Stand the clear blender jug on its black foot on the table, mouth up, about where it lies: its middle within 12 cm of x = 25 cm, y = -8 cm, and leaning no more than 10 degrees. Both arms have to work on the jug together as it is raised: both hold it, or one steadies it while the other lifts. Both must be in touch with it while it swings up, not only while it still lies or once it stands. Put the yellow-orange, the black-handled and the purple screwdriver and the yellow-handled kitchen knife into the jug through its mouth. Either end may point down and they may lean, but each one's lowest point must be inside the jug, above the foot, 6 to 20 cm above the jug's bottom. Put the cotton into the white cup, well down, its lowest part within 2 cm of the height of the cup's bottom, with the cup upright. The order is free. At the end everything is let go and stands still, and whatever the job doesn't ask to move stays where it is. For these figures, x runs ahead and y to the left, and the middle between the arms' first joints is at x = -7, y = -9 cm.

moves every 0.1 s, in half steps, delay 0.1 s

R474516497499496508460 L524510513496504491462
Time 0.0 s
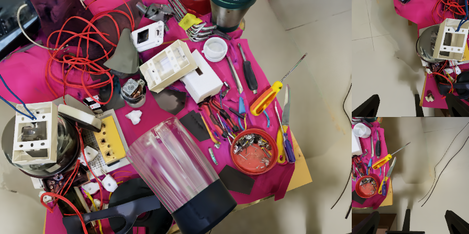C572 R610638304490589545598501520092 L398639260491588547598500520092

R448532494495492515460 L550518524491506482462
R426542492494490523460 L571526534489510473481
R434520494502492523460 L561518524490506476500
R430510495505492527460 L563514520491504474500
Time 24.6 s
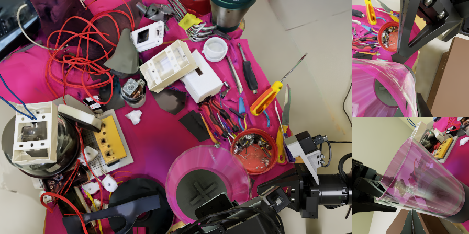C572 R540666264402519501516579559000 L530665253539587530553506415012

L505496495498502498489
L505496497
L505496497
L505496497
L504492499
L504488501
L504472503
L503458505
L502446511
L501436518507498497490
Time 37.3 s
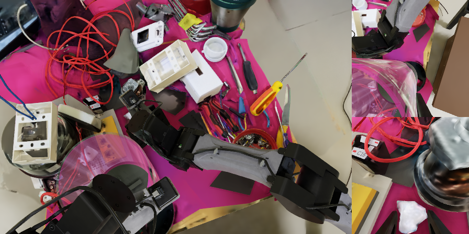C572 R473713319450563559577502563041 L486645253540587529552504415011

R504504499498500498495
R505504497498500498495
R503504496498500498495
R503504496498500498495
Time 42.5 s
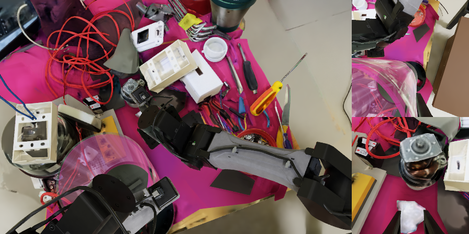C572 R485705319456569557578498562031 L486645253540587529552504415011

R578440539497496507500
R575446534497494507500
R576460529495492503500
R575470524494490501500
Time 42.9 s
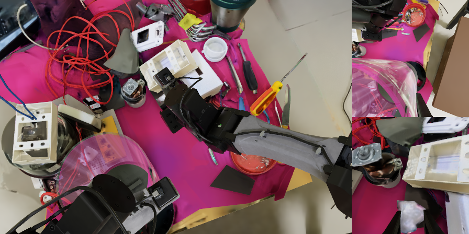C572 R498699326457569558579498561031 L486645253540587529552504415011

R576472531492490500500 L520502512
R577472533492490500500 L538504525500500502490
R578474531492490500500 L552506536
R580480531490490498500 L568508547501500504490
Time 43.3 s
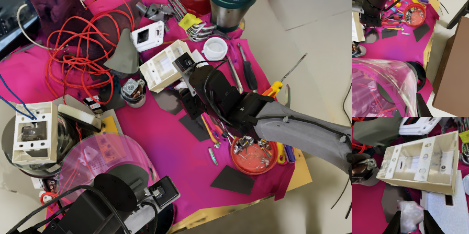C572 R510696334457570557579499561031 L488645255539588529552505415011

R578484531489490496500 L576506551
R574488530487490495500 L574502551
R568488537485490495500 L570500550504498501490
R559478546487490495500 L570500552506498501490
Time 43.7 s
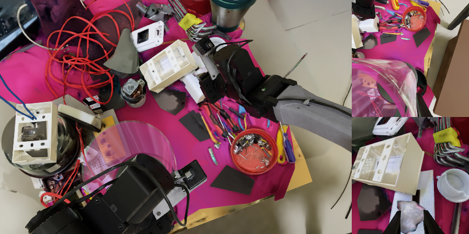C572 R521696343459573555579498561031 L498647261538588527551505414011

R547470554488490498500 L566504549506498503490
R534484559487492495500 L563508546503498505490
R526514558479492492500 L561512544501496506490
R523540553474492489500 L557514541501496506490
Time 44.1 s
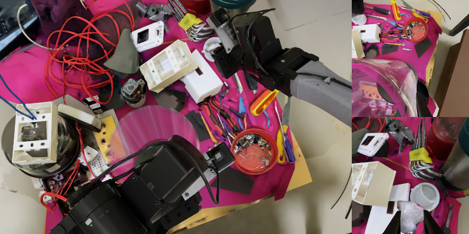C572 R526685357458570558579497561031 L508647268538588529551507414011

R520570532474492489500 L550526538500496508490
R517586515475492491500 L545538533500498508490
R510586500477492492500 L530554526500498510490
R505574497480492496500 L522562522500496510490
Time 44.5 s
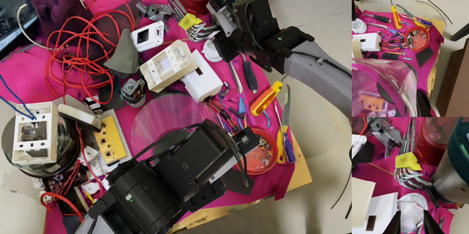C572 R528692365461575554579496562031 L516651273537588530551507414011

R503548494484494499500 L513548517501496506490
R505528493486496501500 L513550517503496505490
R507518493487496502500 L512550514
R508520491487496502500 L510536512
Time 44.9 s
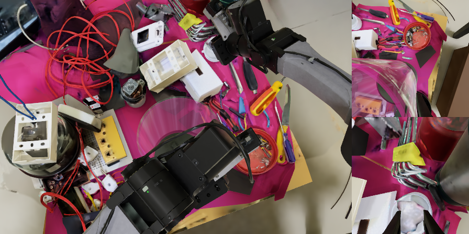C572 R527695365462576552578497562031 L517659274535589528551507414011

R510526490486496499500 L507524507
R510528490486496499500 L503512505506498499490
R510524492488498500500 L504510503506498499490
R506518491492498500500 L502512502
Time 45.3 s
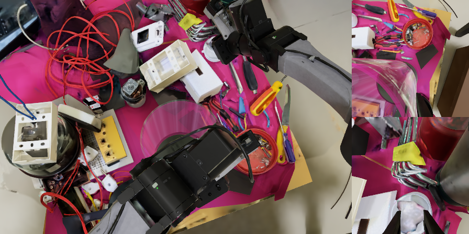C572 R528697365461578549578499563031 L517663274534589529551508414011

R501510492 L503518505
R497502495 L503522507
R499504496 L505528507
R501504496 L506534509
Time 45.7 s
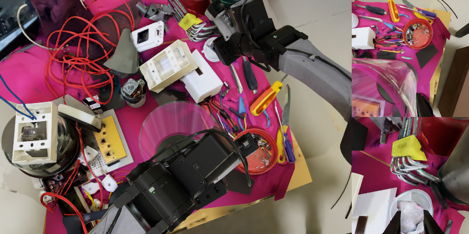C572 R528698364460579547577501564031 L517663274534589530551509414011

R500504498 L508532510
L513518508
R500504498 L511512506
L507512503
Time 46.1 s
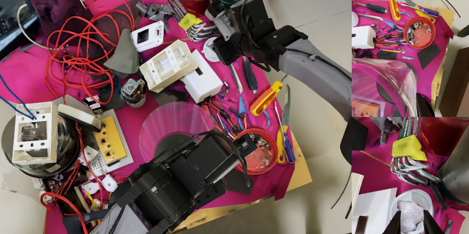C572 R528698364460579547577501564031 L517665275534589531552510415011

L506512501
L506512501
L506510501
R498496502 L506510501
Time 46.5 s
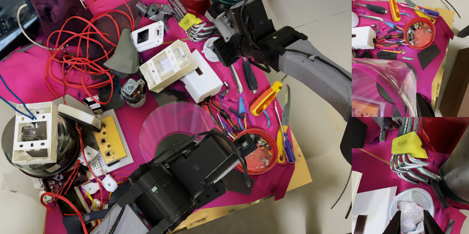C572 R528699364461579547577501564031 L517665275534589531552510415011

R500496502 L506510501
R500496502 L506510501
R500496502 L504510501
R500494502 L504510503
R499494504 L504508503
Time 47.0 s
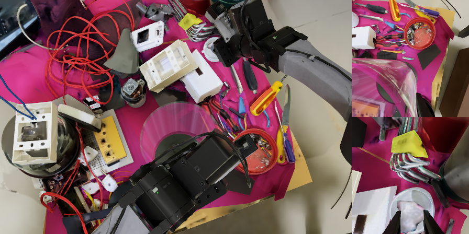C572 R529699364461579546577501564031 L517666275534589531552510415011

R499494504 L504508501
R499494504 L504508501
R499494504 L504508503
R499494504 L504508501
R500494502 L504508501
R500494502 L504508501
R500494502 L504508501
R500496502 L504508501
R500496502 L504508501
R500496500 L504508501
R500496500 L504508501
R500496500 L504508501
R500504502500500500490 L502508500498500500534
R500512502 L502508500498500500534
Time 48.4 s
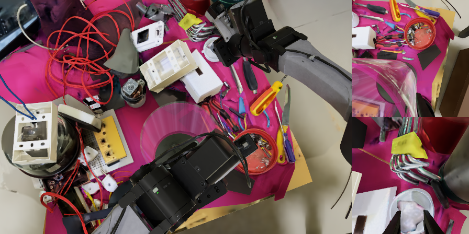C572 R528699364460579547577501564030 L519665276536587534552511415019

R500520502 L492484490493500505525
R500528502 L462478462480502519500
R502528498 L457484457478502522500
R502526498498500498514 L448490452475500526500
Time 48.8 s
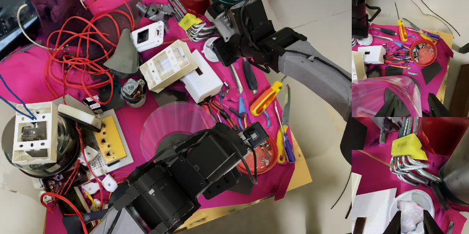C572 R528699365460578548577501564030 L524650281547576544554515417044

R500522498496500497510 L436516441465500536500
R507508493492510499506 L409528432463496536500
R512494490486520497500 L386538426461492533500
R512494490486520497500 L390566426458492537500
